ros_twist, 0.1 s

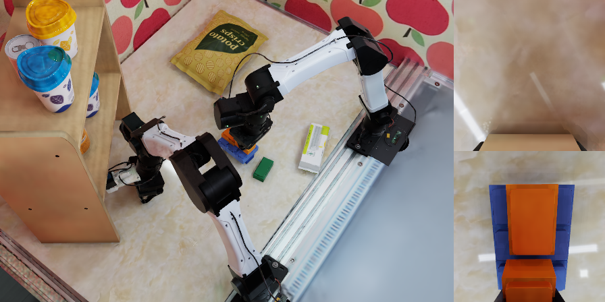R 241 0 77, 14 0 -99, -11 -99 -1, 31. L 398 256 18, 14 27 -95, 86 -51 -1, 63. Camera -135 607 1170, 31 -43 -85, -80 -59 1

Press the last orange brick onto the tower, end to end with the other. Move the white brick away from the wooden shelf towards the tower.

right_twist: {linear: {x: -0.002, y: 0.003, z: 0.004}, angular: {x: 0.00, y: 0.00, z: 0.00}}
right_gripper: {position: 0.018}
left_twist: {linear: {x: 0.000, y: 0.000, z: 0.000}, angular: {x: 0.00, y: 0.00, z: 0.00}}
left_gripper: {position: 0.051}
